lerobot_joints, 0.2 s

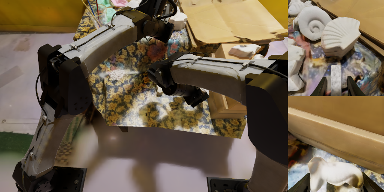R joints 40 122 84 -70 48 113, 336 -195 68, 32 -71 -63, -91 -42 1, 74. L joints -33 145 137 -31 0 0, 564 -60 142, 65 -42 -63, -55 -83 -1, 34. Camera 59 -9 551, 44 5 -90, 6 -100 -3
{"right_j1.pos": 39.6, "right_j2.pos": 121.7, "right_j3.pos": 84.1, "right_j4.pos": -70.3, "right_j5.pos": 48.5, "right_j6.pos": 112.8, "right_grip.pos": 80, "left_j1.pos": -33.3, "left_j2.pos": 145.3, "left_j3.pos": 136.7, "left_j4.pos": -30.8, "left_j5.pos": 0.0, "left_j6.pos": 0.3, "left_grip.pos": 37}

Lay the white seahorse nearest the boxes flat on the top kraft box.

{"right_j1.pos": 39.6, "right_j2.pos": 121.7, "right_j3.pos": 84.1, "right_j4.pos": -70.3, "right_j5.pos": 48.3, "right_j6.pos": 112.9, "right_grip.pos": 74, "left_j1.pos": -33.3, "left_j2.pos": 144.9, "left_j3.pos": 136.7, "left_j4.pos": -30.9, "left_j5.pos": 0.2, "left_j6.pos": 0.3, "left_grip.pos": 37}
